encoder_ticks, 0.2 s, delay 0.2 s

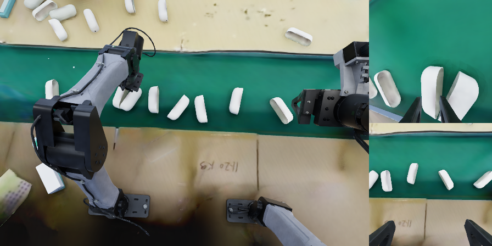R joints -13 75 98 -84 -6 -12, 272 -272 303, 48 1 -88, 1 -100 0, 92. L joints -6 116 88 -51 -22 9, 425 255 54, 19 37 -91, -18 -90 -40, 25. Camera 103 16 702, 27 1 -96, 5 -100 0
1903,2904,3164,1091,1980,1910,92,1985,3372,3045,1467,1796,2148,25

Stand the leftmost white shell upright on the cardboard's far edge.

1903,2904,3164,1091,1980,1910,92,2010,3393,2982,1562,1807,2179,25
